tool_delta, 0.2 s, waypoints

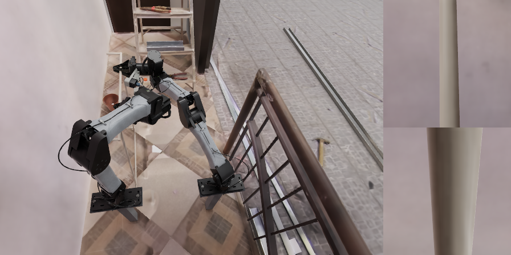R -306 606 727, -98 -11 -18, 11 -99 1, 9. L -258 616 509, -84 31 45, 38 92 7, 10. Camera 1303, 5 82 57, 100 -7 0

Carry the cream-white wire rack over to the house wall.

R499492495504499501491 L500507501497501499490
